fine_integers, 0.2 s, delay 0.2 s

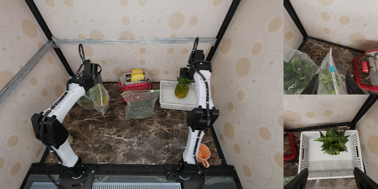R 513 -370 301, 58 -10 -81, -15 -99 2, 80. L 502 253 300, 78 25 -58, 31 -95 0, 46. Camera -121 -71 878, 64 1 -77, 1 -100 -1
51274,-37037,30132,29209,-2115,9544,7975,50225,25255,30038,-26374,-4153,-13672,4630

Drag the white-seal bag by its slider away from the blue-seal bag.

51263,-37036,30115,29212,-2115,9535,8024,50161,25796,31519,-25636,-4960,-14007,4764
